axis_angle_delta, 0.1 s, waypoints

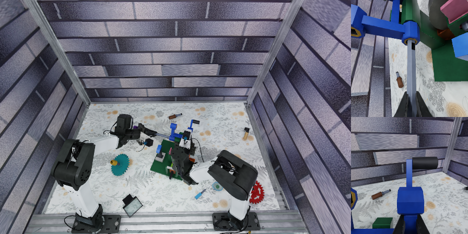R 356 -113 172, 95 -32 -5, -32 -95 0, 14. L 402 70 125, 32 -85 -43, -56 20 -81, 12. Camera -115 -36 903, 63 -1 -78, -2 -100 0

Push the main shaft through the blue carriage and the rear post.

right position: 0.0 0.0 0.1; rotation: -0.54 0.05 -0.84 0.2; gripper: 0.0
left position: 0.0 -0.6 0.1; rotation: -0.08 0.24 0.97 0.5; gripper: 0.0
